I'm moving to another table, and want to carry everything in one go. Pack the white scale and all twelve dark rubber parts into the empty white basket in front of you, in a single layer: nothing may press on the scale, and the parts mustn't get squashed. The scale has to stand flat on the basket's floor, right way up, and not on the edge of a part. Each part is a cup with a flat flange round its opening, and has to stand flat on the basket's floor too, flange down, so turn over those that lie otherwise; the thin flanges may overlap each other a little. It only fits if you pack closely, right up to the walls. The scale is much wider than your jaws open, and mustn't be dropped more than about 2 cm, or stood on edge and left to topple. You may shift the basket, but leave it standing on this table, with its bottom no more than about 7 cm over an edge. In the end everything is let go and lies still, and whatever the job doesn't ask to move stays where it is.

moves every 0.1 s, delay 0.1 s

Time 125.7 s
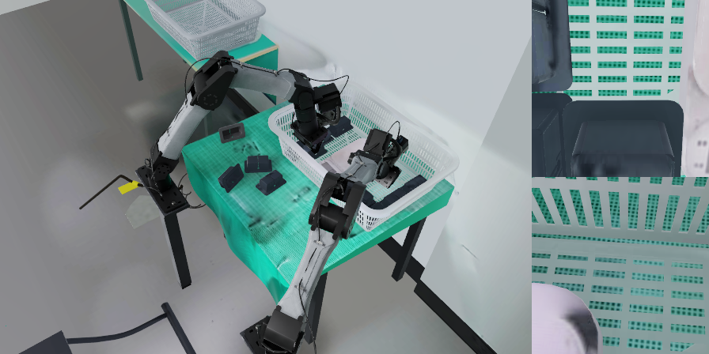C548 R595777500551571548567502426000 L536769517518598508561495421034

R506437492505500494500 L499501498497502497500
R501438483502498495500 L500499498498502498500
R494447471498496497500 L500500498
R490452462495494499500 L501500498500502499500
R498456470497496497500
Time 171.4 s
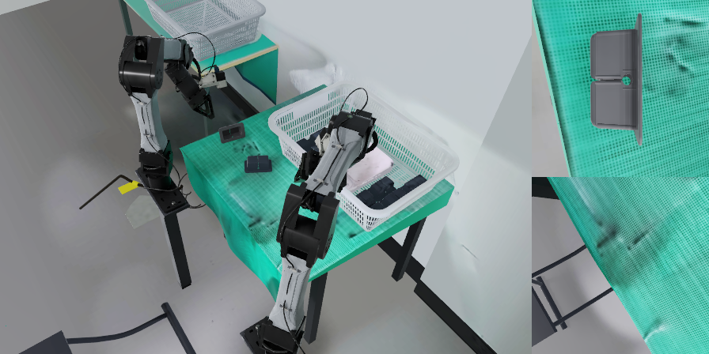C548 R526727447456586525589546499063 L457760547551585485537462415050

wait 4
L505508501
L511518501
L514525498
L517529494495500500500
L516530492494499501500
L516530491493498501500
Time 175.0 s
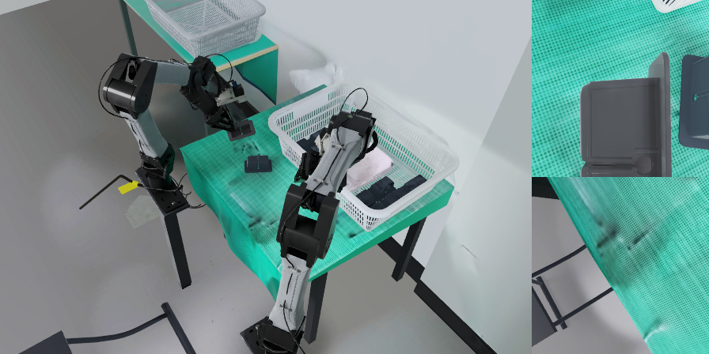C548 R526727447456586525589546499063 L476760532564577496516481403034

L515486472510510490500
L518487470511511489500
L514489474508509491500
L514488473508509490500
L516488470510510489500
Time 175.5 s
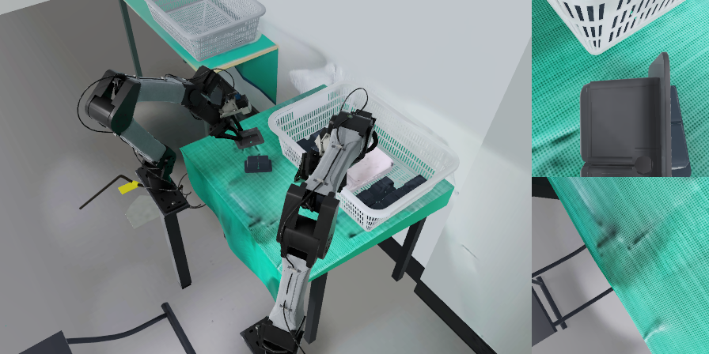C548 R526727447456586525589546499063 L483757521572569496499495400034

L513490474508508491500
L512490474508508492500
L515491472510508491500
L511492478509506493500
L511493478509506493500
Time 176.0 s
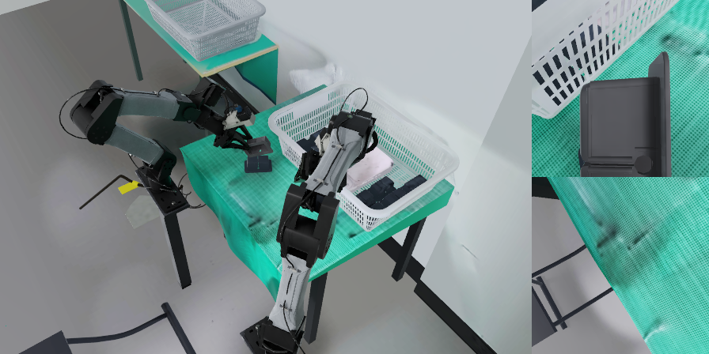C548 R526727447456586525589546499063 L490754508580559491482510402034

L514493476511507491500
L511494480509505493500
L511494480510504493500
L515492478512505491500
L511493483510504493500
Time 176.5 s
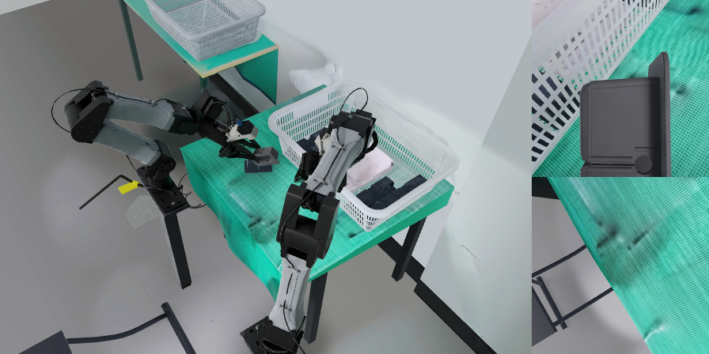C548 R526727447456586525589546499063 L496752496585550485470525408034

L511494483510504493500
L515493479512505491500
L513495483510504493500
L512498483512504494500
L516495479514506491500
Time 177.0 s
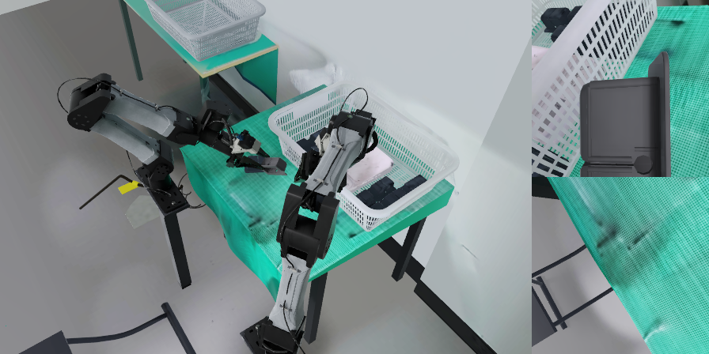C548 R526727447456586525589546499063 L502749484589541479462539416034

L513495483512505492500
L513497483513505493500
L516494478515506490500
L514494483513505491500
L515493483513505491500
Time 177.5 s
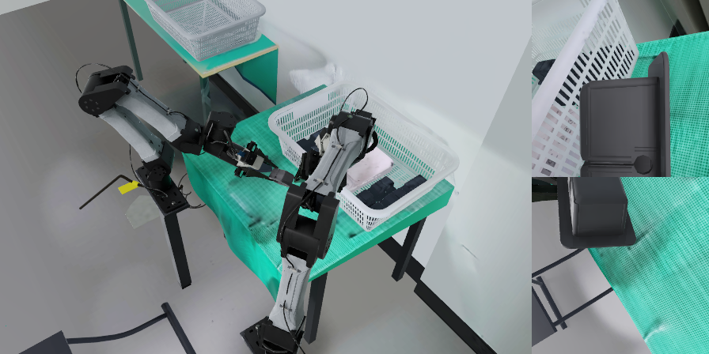C548 R526727447456586525589546499063 L508748472589534471456554429034

L517488483513505490500
L518487481513506490500
L519481484511505488500
L519478487510504488500
L517480489508503490500
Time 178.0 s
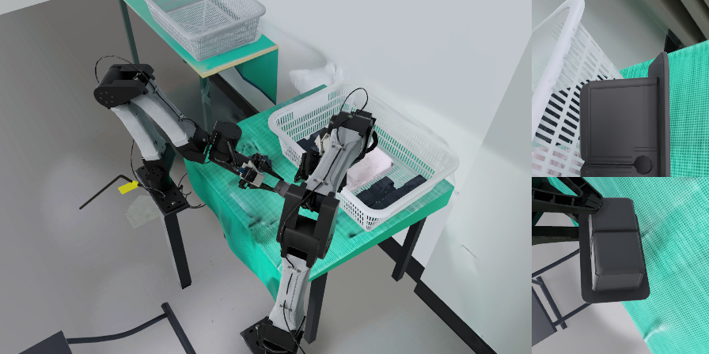C548 R526727447456586525589546499063 L511749463588532465453566441034

L516481492507502491500
L515481494505500491500
L514481495505500491500
L514482495505500492500
L514481495505500492500
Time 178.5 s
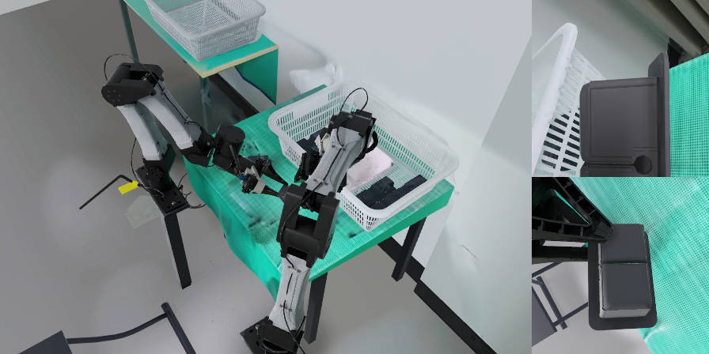C548 R526727447456586525589546499063 L514749459588530462453572448034

L514480495504500492500
L513481497503500492500
L512482499503499493500
L510483500502499494500
L510483501501498494500
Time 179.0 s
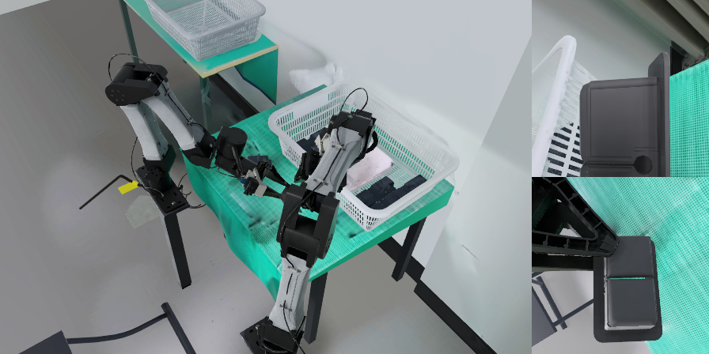C548 R526727447456586525589546499063 L515748457587529461454575452034

L509483501501498495500
L509484501501498495500
L507486501501498496500
L504492502501499497500
L502495501
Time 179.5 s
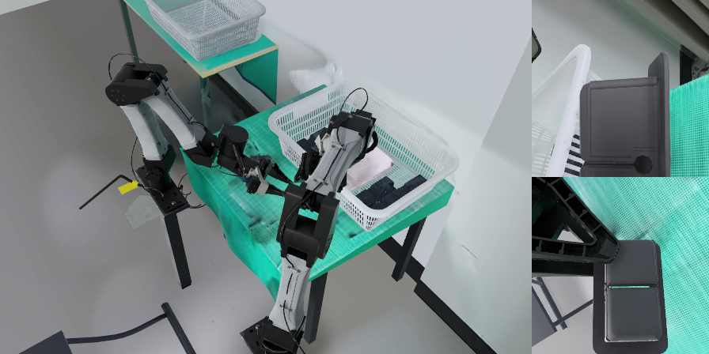C548 R526727447456586525589546499063 L517745457589526461457577453034

L501497501
L501497501
L501497501
L500497501
L500498500
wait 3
R497509502
R494518504
R492525504
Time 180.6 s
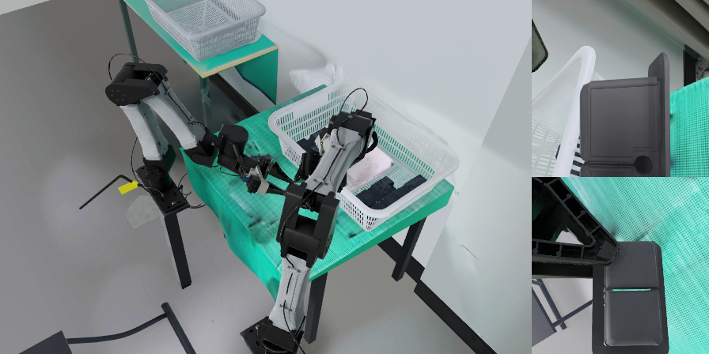C548 R526729448456586525589546500063 L518744457589525462458578453034

R491522501
R493517501
R494511499
R495508499500502500495
R495507499500502500495
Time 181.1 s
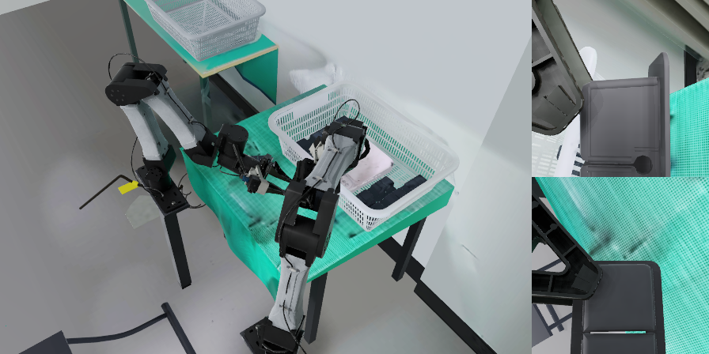C548 R524737450455586524589546500062 L518744457589525462458578453034

R495506499501501500491
R496502499501501500492
R496502499501501500495
R495502500
R494504499
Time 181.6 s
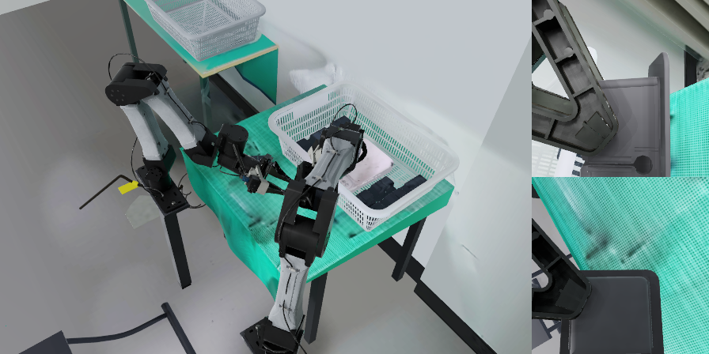C548 R523740450455586524588547500051 L518744457589524462458578453034

R495501498501501500495
R496499498501501500495
R498496498501501500491
R498496498501501500491
R498496498501501500491
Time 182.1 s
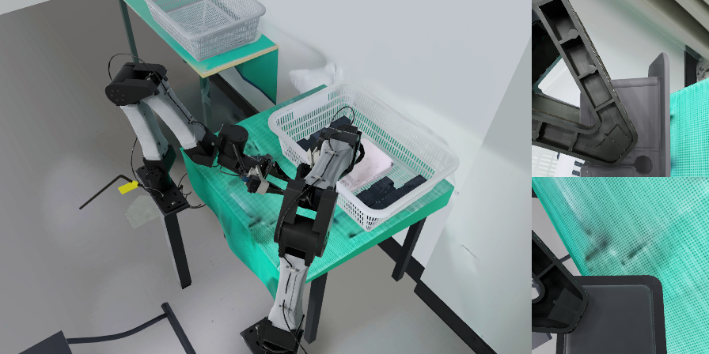C548 R522742450454586523588547500041 L518744457589524462458578453034

R499496498501501499491
R499497498501501499491
R500498498501501499491
R500497498501501499495
R501498499500500499495
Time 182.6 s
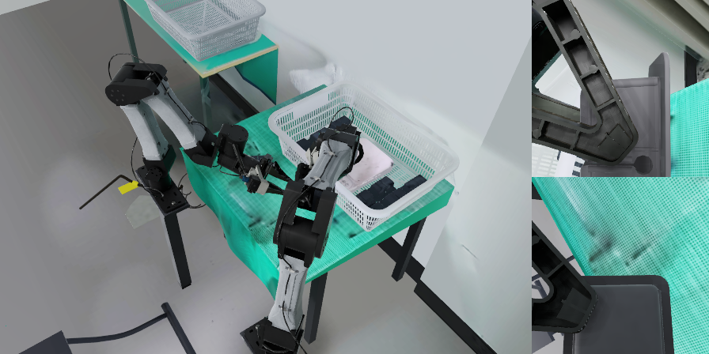C548 R521742450454586524588547499034 L518744457589524461458578453034

R501498500500500499495
R501499500500500499506
hold
hold
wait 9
L500501501500500501516
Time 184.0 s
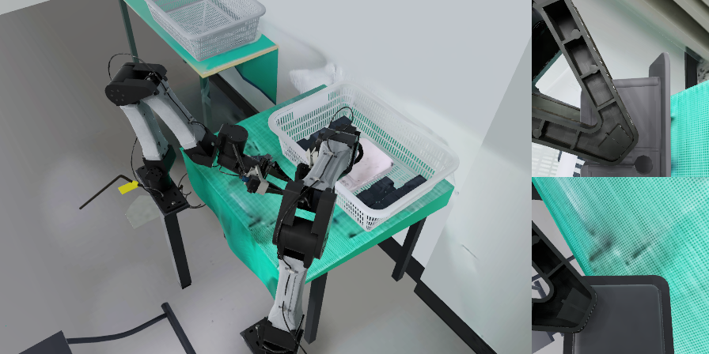C548 R521741450455586524588547499034 L518744457589524461459578453034

L500501501500500501516
R499498501 L500501500500500501509
R498498502
R498498502
R498498502
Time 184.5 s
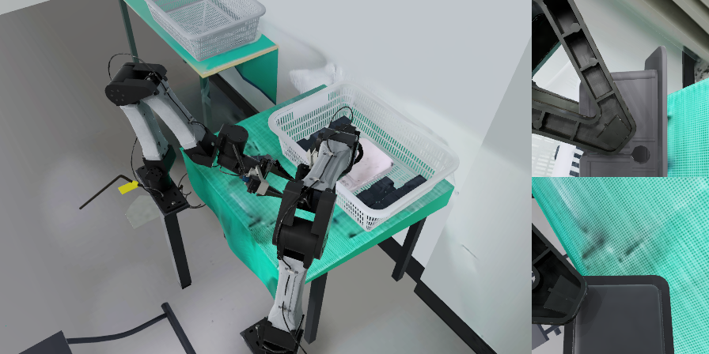C548 R522742449457587524589545498034 L517744457589525461458577453049

R501491500 L490496505
R505484497 L479493509
R508477498502502501500 L470492516499498499500
R508474500504503499500 L467498521498497502500
R514470505505509495500 L470507526494493506500
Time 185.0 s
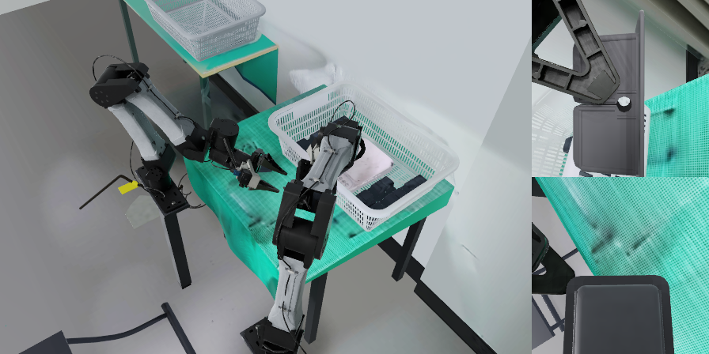C548 R522736449456587524589545497034 L511741460590524463459577451049

R519466510506514492500 L474510529489490508500
R530476516505517491500 L479513527488489510500
R539490519503518491500 L482514524487490510500
R544503521502518492500 L485512521488491508500
R546510523501518492500 L485514521488491509500
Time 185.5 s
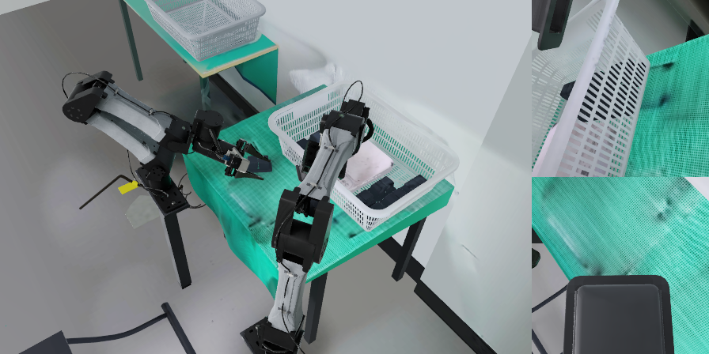C548 R530723454470587540592537489034 L501742472592529474461567437049

R546516524499517493500 L484515520489492509500
R545519524498517494500 L484514519489492509500
R547518525499517494500 L484513518488492508500
R548517525499518493500 L484513518488492508500
R548516524499518493500 L485513518488493508500
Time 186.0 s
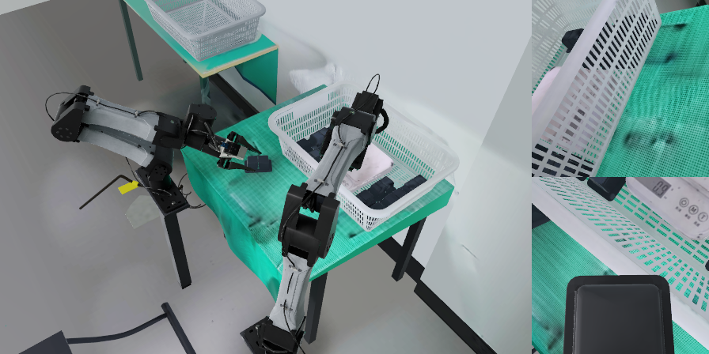C548 R545722464487586550592529474034 L495745483592536485466555423049

R548517524499518493500 L485513517488493508500
R549518524500518493500 L485511516488494508500
R549519523500518493500 L486509515489494507500
R550521522500518493500 L487505515489494506500
R550522523500519492500 L488501516489494504500
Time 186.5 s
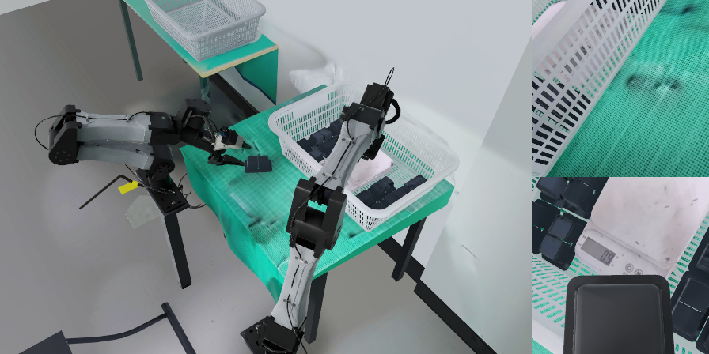C548 R559722475505582556588523459034 L488751493589546494474539412049

R548524521500518493500 L490497516490494503500
R547530520499519493500 L491494515490495503500
R547535519498520493500 L490494516490495503500
R546538517498520494500 L491495515491496503500
R542545515497520494500 L492498513492497503500
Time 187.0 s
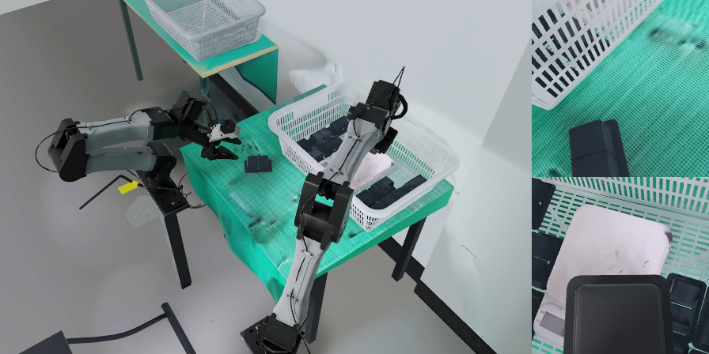C548 R574725485524577559581517444034 L481754502584555502487523404049

R540548514497519494500 L493499513492497503500
R539552513496520494500 L493500514492497503500
R530543507496516496500 L497497508495499501500
R529545506496515496500 L501500505496499501500
R529542507497513496500 L503503504495498502500
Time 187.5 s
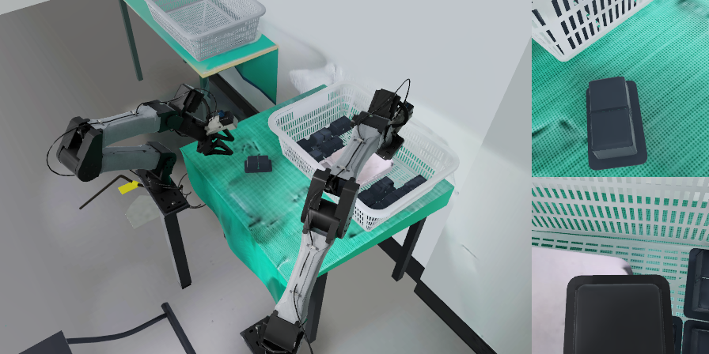C548 R585737490539575553570512430034 L476757508579561504497511401049

R529545507497513496500 L503506506494496503500
R525547505496512497500 L503506508495495503500
R520539501496510498500 L502503507497496502500
R519533500497507498500 L503504505497497502500
R518528500498505498500 L504504504497497501500
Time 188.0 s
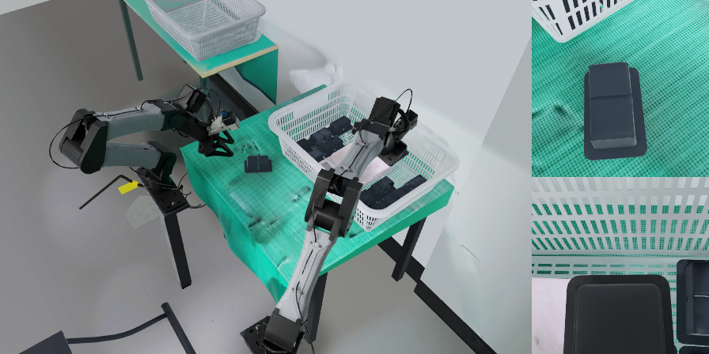C548 R591747494547574548563510423034 L476760510576565504501505400049

R518529499497504499500 L504505503497497502500
R516532498496504499500 L504506501497497502500
R517533497496504499500 L503506500497498502500
R517532496496504499500 L503507499497498502500
R517533495496504500500 L502508499497499502500
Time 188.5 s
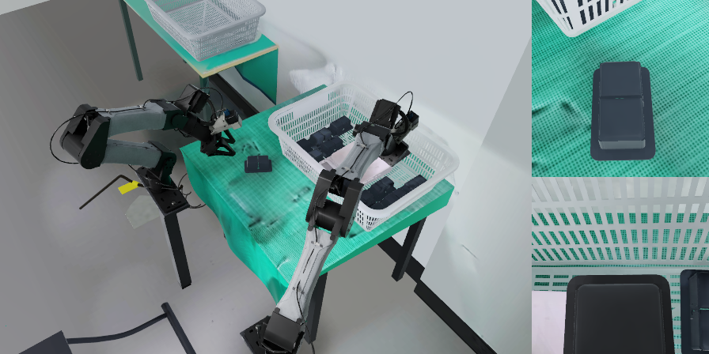C548 R593749496548573549563510423034 L477761511575566506506502400049

R517534495495503500500 L502509499497499502500
R515532495496503500500 L501509498497499502500
R513528496496503500500 L501508497
R510525496496502499500 L500507497
R509525495496502500500 L500507497
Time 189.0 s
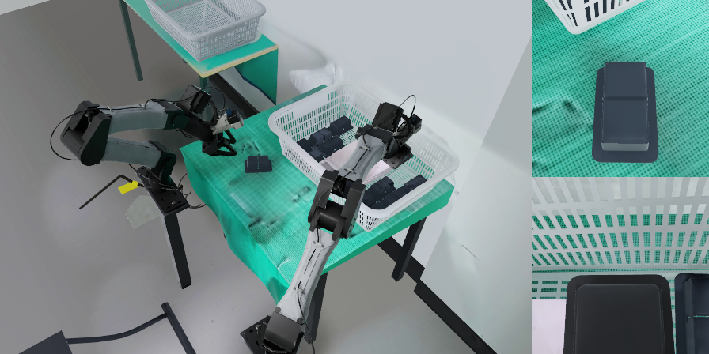C548 R595751495549573548562510422034 L478762512574567507509501400049

R509526495495502500500 L500507496
R508526495495502500500 L500507496
R508524495495502500500 L499507497
R506516496497502499500 L499504498
R504505498 L500502499
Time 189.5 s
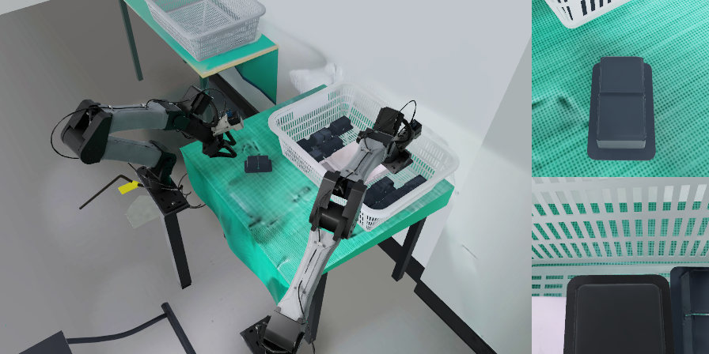C548 R596757495549575546561509421034 L478763511573568506508499400049

R502499498
R499501498
R499501498
R499501499
R499499499
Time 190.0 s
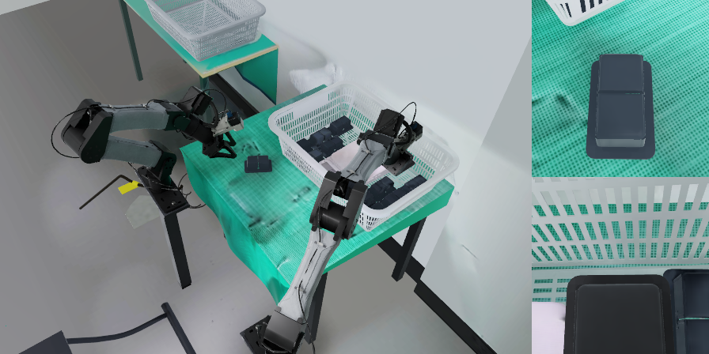C548 R597758494550574545560507420034 L478763511573568506508499400049

R499498500
R499498500
R499496500
R499495501
R500495501
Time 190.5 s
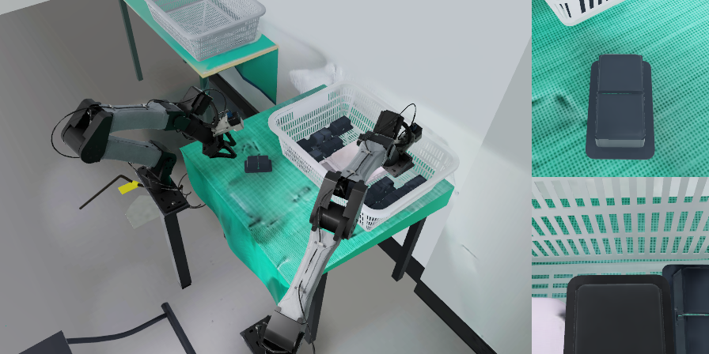C548 R597759494550575544560507420034 L478763511573568505508499400049

R500494501
R500494501
R505502503501500501500 L506506500500501500506
R510510505 L513513501500501500506
R514518507 L516520500
R515532506499500503500 L516524501498498503500
R509540504496499505500 L515524502498496503500
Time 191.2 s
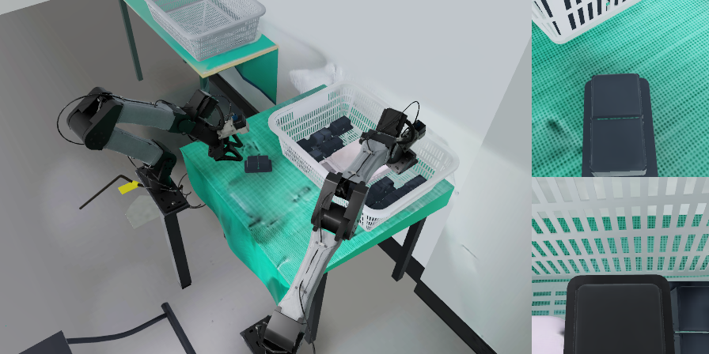C548 R600757495552573545559508420034 L483767511575566503503501400054

R503538503495499506500 L513522503498495503500
R500530505497498504500 L512520503497495504500
R500523508 L511519504497495504500
R500523508501498501500 L509515504498495503500
R501525508502499501500 L507510504499495502500
